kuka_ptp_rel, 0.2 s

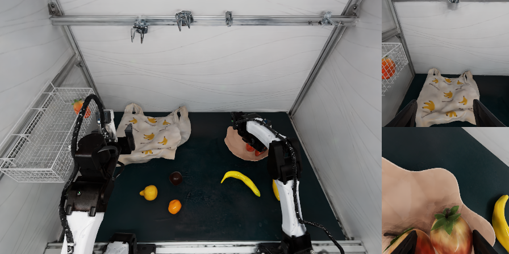R joints 14 136 115 -72 40 69, 463 -290 68, 12 -63 -77, -82 -50 28, 68. L joints -4 48 66 -28 -5 0, 293 297 408, 98 2 -18, 2 -100 0, 71. Camera -128 74 902, 65 -1 -76, -1 -100 1

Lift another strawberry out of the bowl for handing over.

R: PTP_REL {A1 -0.06, A2 -0.13, A3 -0.51, A4 0.41, A5 0.19, A6 -0.12}
R: GRIP(68.2)
